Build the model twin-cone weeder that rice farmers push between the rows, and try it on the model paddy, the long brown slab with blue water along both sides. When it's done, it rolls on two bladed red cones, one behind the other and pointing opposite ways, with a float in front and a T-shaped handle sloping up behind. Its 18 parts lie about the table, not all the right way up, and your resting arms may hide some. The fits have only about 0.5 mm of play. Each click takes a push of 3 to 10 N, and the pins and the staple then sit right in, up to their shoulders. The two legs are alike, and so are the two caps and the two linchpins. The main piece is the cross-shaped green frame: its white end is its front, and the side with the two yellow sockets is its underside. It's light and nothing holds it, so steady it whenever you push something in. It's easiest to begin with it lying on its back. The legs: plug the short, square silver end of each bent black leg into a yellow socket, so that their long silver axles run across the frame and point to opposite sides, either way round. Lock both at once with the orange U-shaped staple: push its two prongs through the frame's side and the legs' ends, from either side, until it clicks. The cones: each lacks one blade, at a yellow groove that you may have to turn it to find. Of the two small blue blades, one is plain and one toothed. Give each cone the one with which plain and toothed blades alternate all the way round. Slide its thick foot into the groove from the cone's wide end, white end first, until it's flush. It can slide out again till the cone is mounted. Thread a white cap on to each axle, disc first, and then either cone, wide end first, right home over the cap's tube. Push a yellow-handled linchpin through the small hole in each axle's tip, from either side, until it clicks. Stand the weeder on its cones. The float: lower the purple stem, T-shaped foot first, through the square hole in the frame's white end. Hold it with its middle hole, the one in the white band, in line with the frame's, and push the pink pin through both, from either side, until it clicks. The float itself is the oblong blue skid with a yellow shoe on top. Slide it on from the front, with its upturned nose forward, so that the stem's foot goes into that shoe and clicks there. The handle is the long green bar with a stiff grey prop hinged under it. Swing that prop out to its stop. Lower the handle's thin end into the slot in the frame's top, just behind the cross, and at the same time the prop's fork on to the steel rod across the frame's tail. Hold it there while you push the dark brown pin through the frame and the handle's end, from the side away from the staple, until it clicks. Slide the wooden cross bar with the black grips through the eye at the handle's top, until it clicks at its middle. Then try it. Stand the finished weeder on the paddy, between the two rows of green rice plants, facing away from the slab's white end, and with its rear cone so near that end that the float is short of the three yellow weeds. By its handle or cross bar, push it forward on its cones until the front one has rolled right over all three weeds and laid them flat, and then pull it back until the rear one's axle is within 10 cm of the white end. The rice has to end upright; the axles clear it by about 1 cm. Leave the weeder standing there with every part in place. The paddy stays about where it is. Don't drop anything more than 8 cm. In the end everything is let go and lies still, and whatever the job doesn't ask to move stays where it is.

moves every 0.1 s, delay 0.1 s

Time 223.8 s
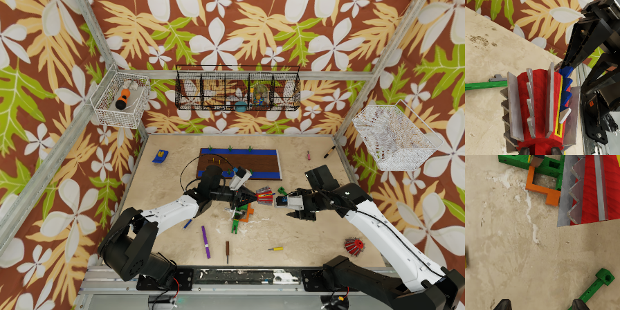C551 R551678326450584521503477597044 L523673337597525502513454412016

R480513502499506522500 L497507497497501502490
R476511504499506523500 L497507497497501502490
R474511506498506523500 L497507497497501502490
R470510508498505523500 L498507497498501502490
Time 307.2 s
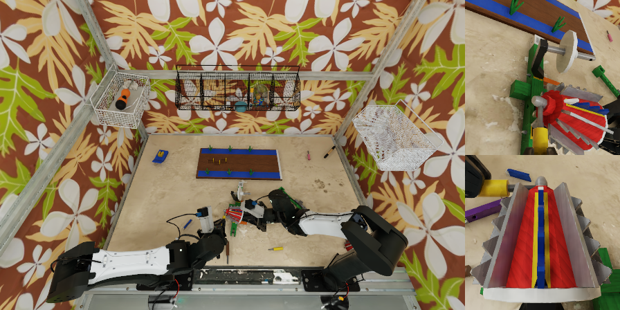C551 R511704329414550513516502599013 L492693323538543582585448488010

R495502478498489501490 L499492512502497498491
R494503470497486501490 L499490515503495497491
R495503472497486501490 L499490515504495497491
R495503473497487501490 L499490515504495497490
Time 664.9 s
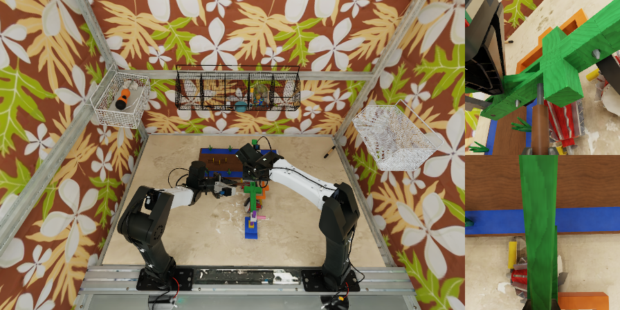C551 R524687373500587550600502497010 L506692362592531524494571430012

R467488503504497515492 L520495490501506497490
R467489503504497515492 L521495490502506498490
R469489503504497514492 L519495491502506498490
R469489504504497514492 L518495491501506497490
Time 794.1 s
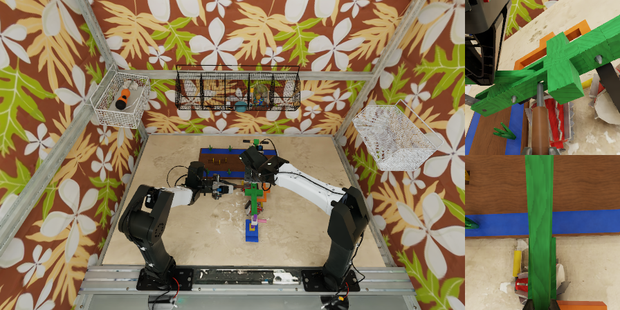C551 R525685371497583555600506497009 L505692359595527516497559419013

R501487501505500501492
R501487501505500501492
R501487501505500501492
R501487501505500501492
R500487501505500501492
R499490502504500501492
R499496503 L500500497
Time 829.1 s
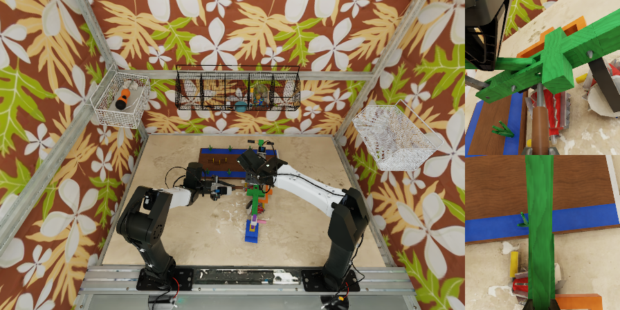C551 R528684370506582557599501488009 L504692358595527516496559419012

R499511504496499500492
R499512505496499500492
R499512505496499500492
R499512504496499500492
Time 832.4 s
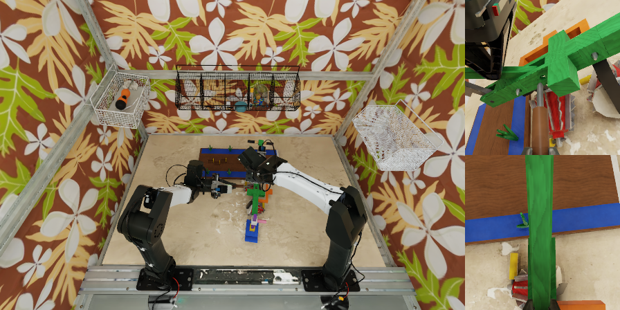C551 R528686371506583555599501488009 L505690360595527513494561421012

R499505499 L505507500498505501490
R499505499 L506507497498504500490
R499505499 L508505497498503500490
R499505499 L507503498
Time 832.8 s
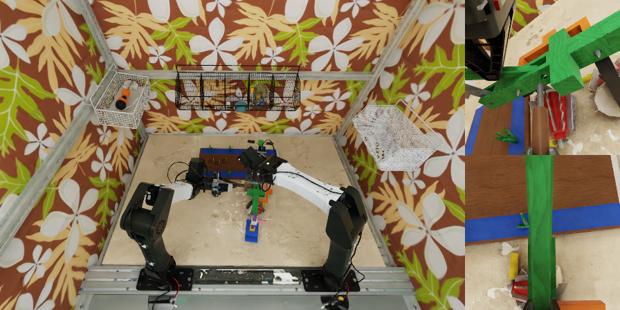C551 R528686371506583555599501488009 L505691361595528511492560420012

R499505499 L506503499
R499505499 L505503500
R499505499 L504503500
R499505499 L504502500
R499505499 L504502500
R499505499 L504502500
R499505499 L504502500
R499505499 L504502500
R499505499 L504502500
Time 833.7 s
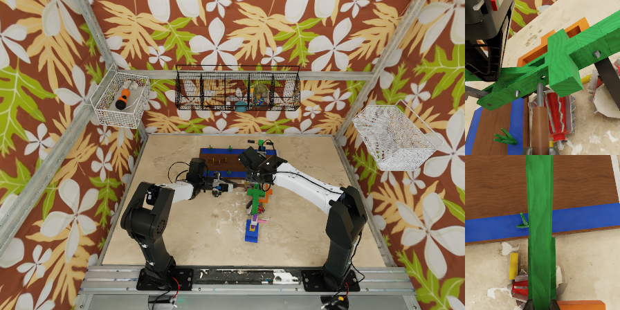C551 R528686371506583555599501488009 L506691361595528510491560420012

R499505499 L503502499
R499505499 L502501499
R499505499
R499505499
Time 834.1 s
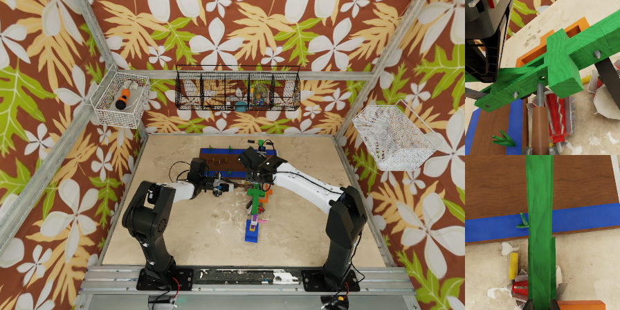C551 R528686371506583555599501488009 L507692360596528509490559420012

R499505499 L502500499
R499505499 L503500498
R499505499 L504500498499500500490
R499505499 L505500499
R499505499 L505500499498500500490
R499505499 L504500500
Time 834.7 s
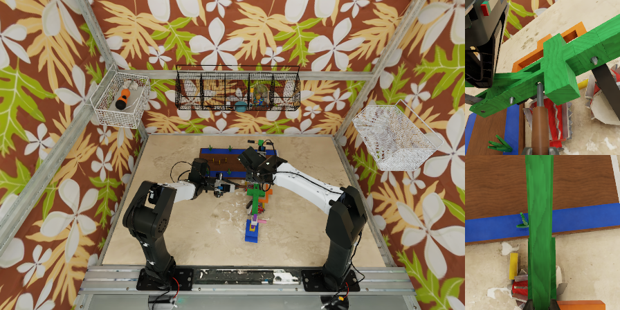C551 R528686371506583555599501488009 L508692360596528508490558419012

R499505499 L504500500
R499505499 L503500500
R499505499 L503500500
R499505499 L502500500
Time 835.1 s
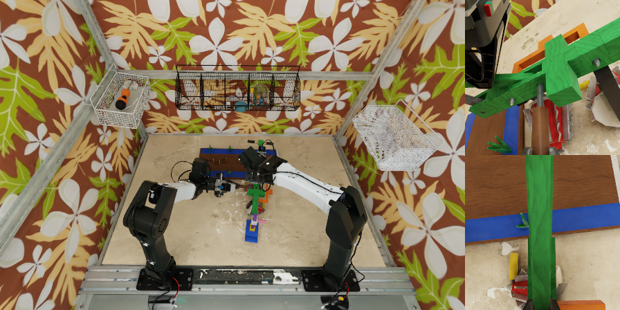C551 R528686371506583555599501488009 L508692360596528508490557419012

R499505499 L502501499
R499505499 L502501499
R499505499 L502501499
R499505499
R499505499
R499505499
R499505499
R499505499
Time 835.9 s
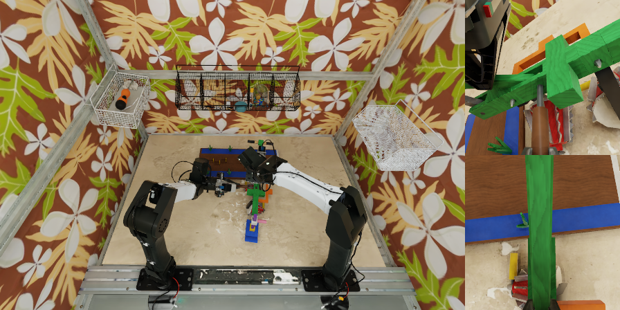C551 R528686371506583555599501488009 L509692360596528508490558419012

R499505499
R499505499
R499505499
R499505498 L499500500
R499505497 L499500501
R499505496500500500492 L500500502
R499505495 L500500503
R499506494 L500500503
R500506494 L500500503
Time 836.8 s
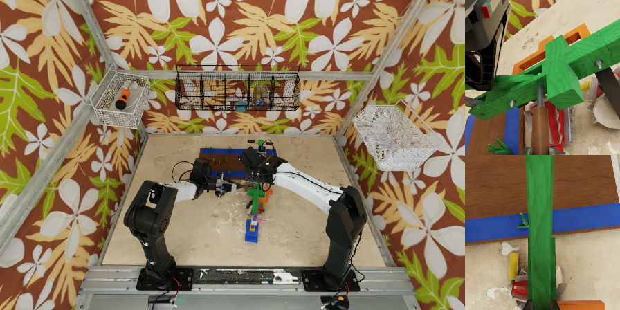C551 R528686371506583555599501488009 L509692360596528508490558419012

R500506493501501499492 L499500503
R500506492 L499500503
R500506491 L499500503
R501506490501501500492 L499500503
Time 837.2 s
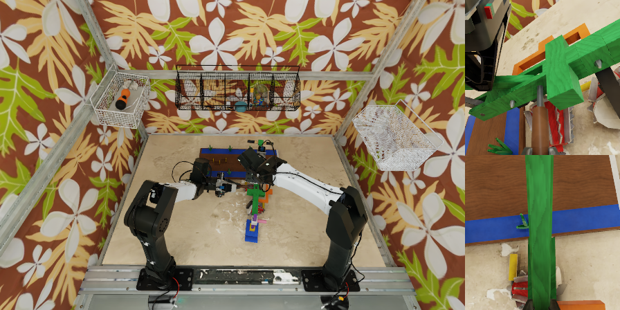C551 R528685371506582557599501488009 L509692360596528508490558419012

R501506490 L499500503
R500506491 L499500503
R500506491 L499500502
R500506491 L499500502
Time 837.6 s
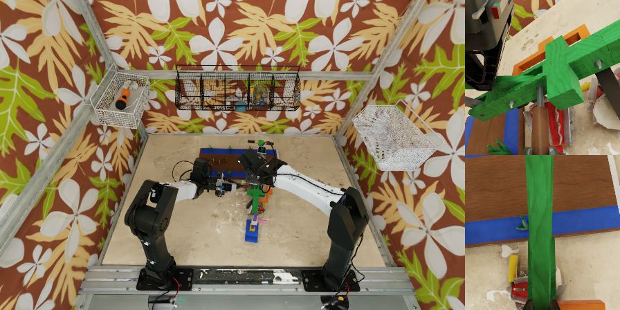C551 R528686371506581558599501488009 L509692360596528507489557419012

R500506491 L499500502
R500506491 L499500502
R500506491 L499500502
R500506491 L499500502
R500506491 L499500502
R500506491 L499500502
R500506491
R500506491 L499500502
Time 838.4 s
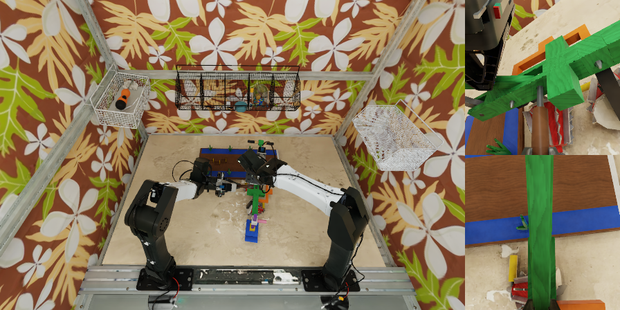C551 R528686371506581558599501488009 L509692360596528507489557418012

R500506491 L498500502
R500506491 L497500502
R500506491 L497500502
R500506490 L497500502
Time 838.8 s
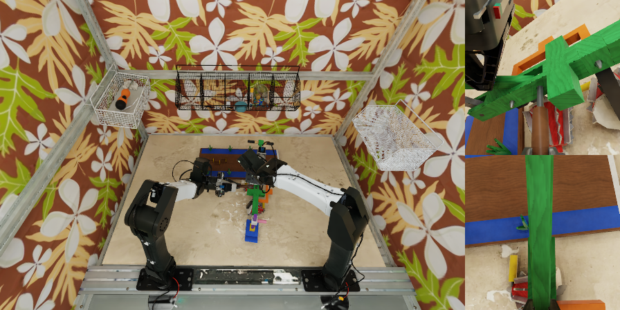C551 R528686371506581558599501488009 L509692360596528507489557419012

R500506489 L497500502
R500506488497500500492 L497500502
R500507487497500500492 L497500502
R500507485496500500492 L497500502
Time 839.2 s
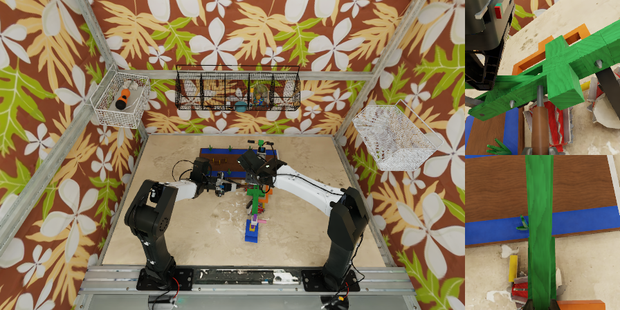C551 R528686371506581558599501488009 L509692360596528507489557419012

R500507485496500500492 L497500501
R500506485496500500492 L498500501
R500506485496500500492
R500506485496500500492
R500506485496500500492
R500506485496500500492
R500506485496500500492
R500506485496500500492
R500506485496500500492
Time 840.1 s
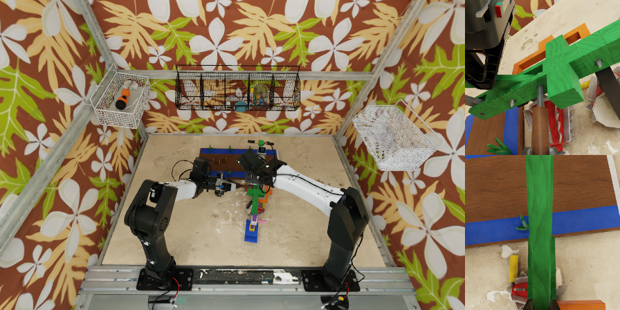C551 R528686370507581558599501487009 L509692360596528507489557419012

R500505487497500500492
R501503490
R501503491497499500492
R501503491497499500492
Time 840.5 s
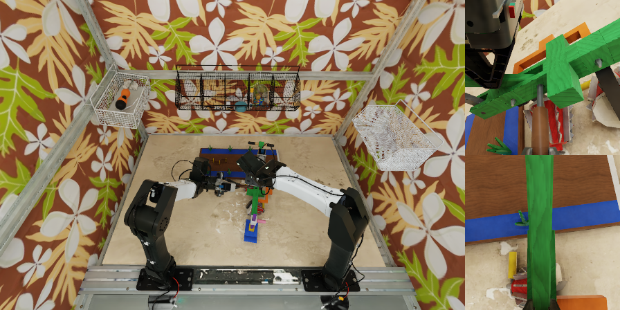C551 R528686369507581558599501486009 L509692360596528507489557419012

R501503491497499500492
R501502491497499500492
R501503491497498499492
R500503491496498499492
R501503491496498499492
R500502491497498499492
R500502491497498500492
R500502491497498500492
R500502490496498499492 L500500502
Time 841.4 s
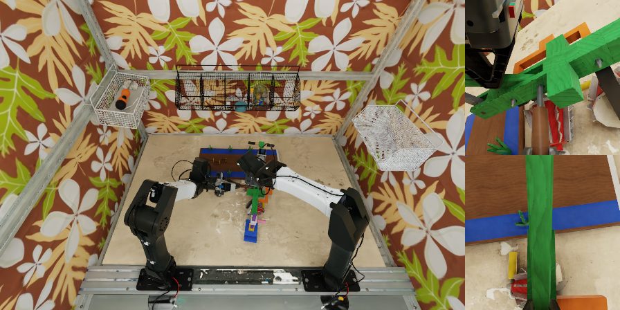C551 R528686369507581558599502486009 L509692360596528507489557419012

R500502489496498499492
R500502488496498499492
R499501488497498500492
R499500487497498500492
R499500487497498500492
R499500487497498500492
R499500488497498500492
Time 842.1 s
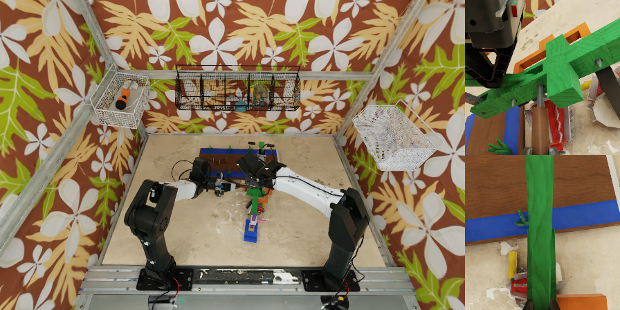C551 R528686369507581558599501486009 L509692360596528507489557419012

R499500488496498500492
R499500488496498500492
R499500488496498500492
R499500489496498500492
R499500488496498500492
R499500488496498500492
R499500488496498500492
R499500489496498500492
R499500488496498500492
R499500490496498500492
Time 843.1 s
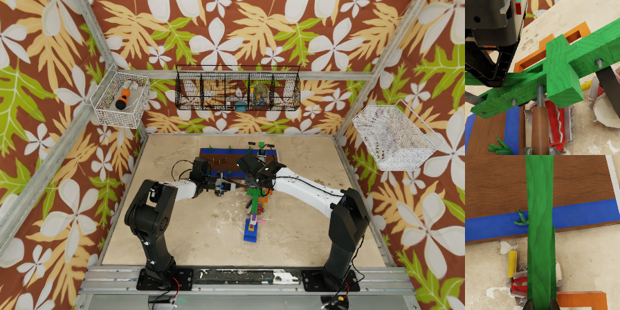C551 R528686368508581558599501485009 L509692360596528507489557419012

R499500490497498500492
R499501490497498500492
R499501490496498500492
R499501490497498500492
R499500490497498500492
R499500490496498500492
R499501490496498500492
R499501490496498500492
R492498494498498504492 L505499498500502500490
R485495497500497507492 L510498495500503500490
R479493498501497510492 L514497493501504500490
R474491498501496512492 L516496492502505499490
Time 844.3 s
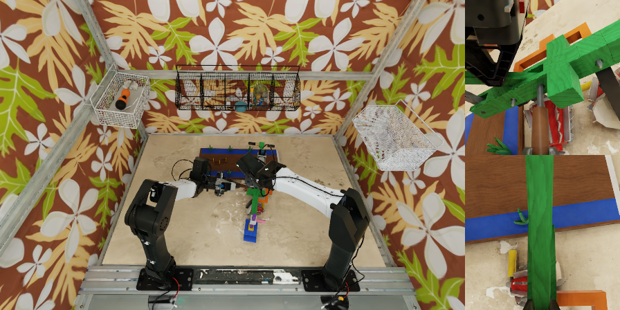C551 R528686368508581558599501485009 L509692360596528506489556418012

R474492498501496512492 L517496492502504499490
R475492498501496511492 L515497493501504499490
R475492498501496511492 L517497492501504499490
R475492498501496511492 L519496492502504498490
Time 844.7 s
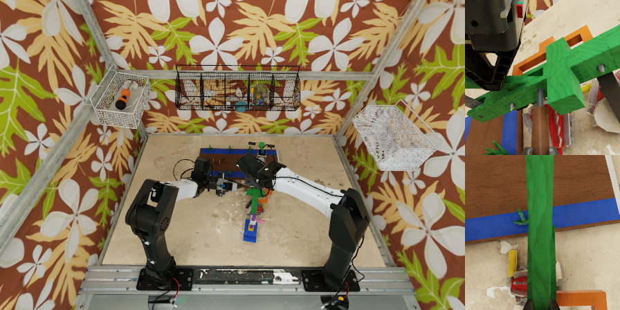C551 R528686368508581559599501485009 L510692360596529505488556418012

R474492498501496512492 L521496491502504498490
R474492498501496512492 L522496491503504498490
R476492499501496511492 L517497493502503499490
R476492499501496511492 L513497494501502498490
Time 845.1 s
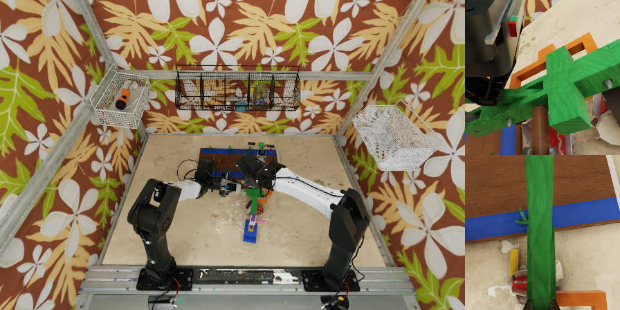C551 R528686368508581559599502485009 L515692359596529505487557419012

R469489500502495515492 L513496492501504498490
R461485501503494518492 L514495489502505497490
R453482502504494522492 L516493486502507497490
R446478503505493526492 L518492484502508496490
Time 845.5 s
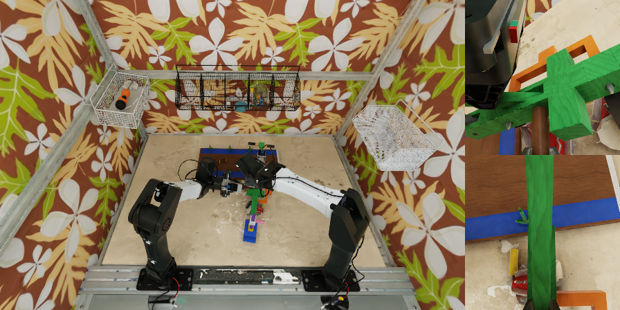C551 R528686368508581559599501485009 L515692359596529505487556418012

R446478503505493525492 L518492485503508496490
R446478503505493525492 L518492485503508496490
R447478503505493525492 L518492485503508496490
R447478503505493525492 L518492485503508496490
R456482502504494521492 L515494488503506497490
R465487501503495517492 L512495491503504498490
R465487501503495517492 L512495491503504498490
R472490500501496513492 L510496494502503498490
R478493499501496511492 L508497495502502499490
R482495499500497509492 L506497497502502499490
R482495498500497508492 L506497496502502499490
R486496498500497507492 L505498498
R489497497499497505492 L504498499502501499490
R491498497499497504492 L504499499
R494499496498498503492 L503499500502500500490
R497500496498498502492 L502499501
R500501495498498500492 L501500502502499500490
R500501495497498500492 L502500501
R500501495497498500492 L503500501
R500501495498498500492 L503500501
R499500496 L502500501
R499501496 L503500501
R499501496 L503500501
R499501496498498500492 L502500501
R500501495497498500492 L502500501
R500501495497498500492 L503500501
R499501496498498500492 L503500501
R499500496 L502500501
R499500496 L503500501
R499501496 L503500501
R499501496 L502500501
R499501496 L502500501
R499501496498498500492 L503500501
R499501495498498500492 L503500501
R499501496 L503500501
R499501496 L502500501
R499500496 L503500501
R499500498 L502500500501500500520
R498500500 L502499499500501500520
R498500502499499501492 L498498498500501500517
R498499504 L494498492498503499500
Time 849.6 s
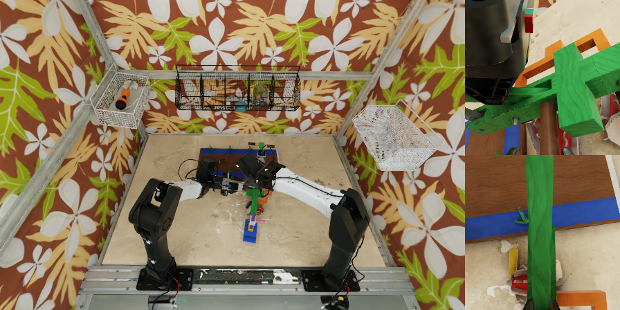C551 R528686368508581559599501485009 L515691362595530508489558419031

R498499504 L483497489497504499500
R498500503 L473493488497504499500
R498500503 L469487488498505498500
R499500503 L472479487498507497500
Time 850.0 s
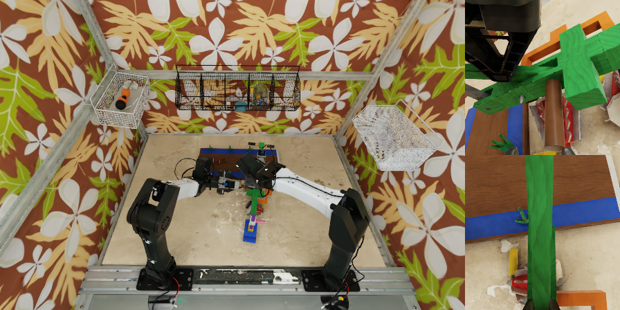C551 R528686368508581558599501485009 L508692364594532512491556418031

R499500503 L487473496498508495500
R499500503 L499470506496509494500
R499500503 L506471511495509493500
R499500503 L508477515492509493469
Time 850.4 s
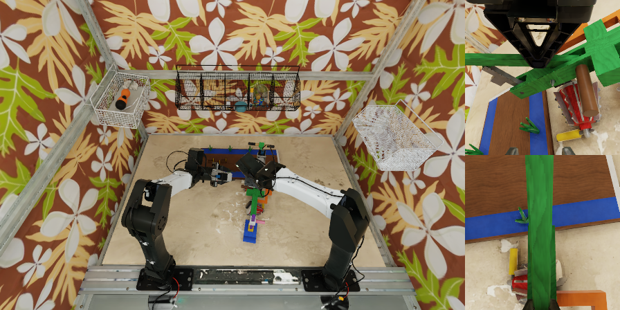C551 R528686368508581558599502485009 L505681374595529512492561421022

R499500503 L506484515489508494469
R499500503 L506484514488507494487
R499500503 L506482515488507494500
R499500502 L507480515488507494500
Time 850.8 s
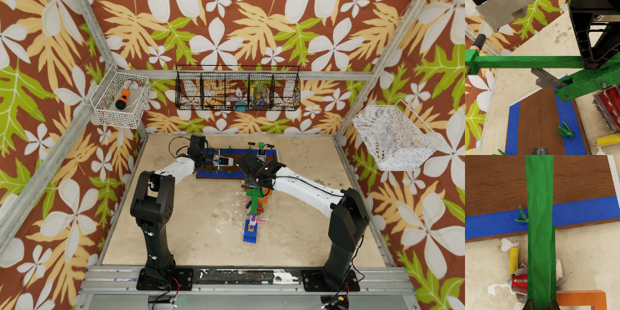C551 R528686368507582557599501485009 L506675384596527511492560420000

R499500502 L507481516487507494500
R499500502 L506484513487506494500
R499500502 L505487509486506494500
R499500502 L504490505487506495500
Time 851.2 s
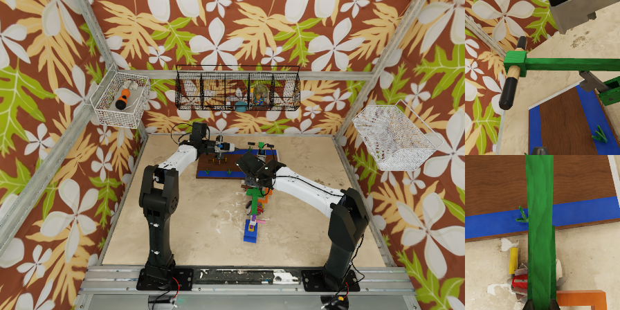C551 R528686368507582557599501486009 L508668395597524510494559419000

R499500502 L504492502488507495500
R499500501 L504494499489507496500
L503497495489507496500
L506500491489506496500
